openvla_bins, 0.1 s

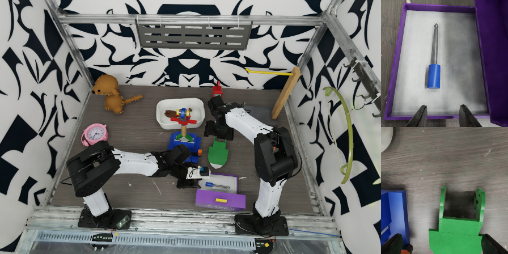R 120 41 983, -4 38 92, 99 15 -2, 79. L 35 234 905, 68 52 52, -16 80 -58, 36. Camera 925, 0 -57 -82

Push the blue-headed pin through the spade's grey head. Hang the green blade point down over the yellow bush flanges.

128 128 128 129 128 128 226 128 128 128 128 128 128 102
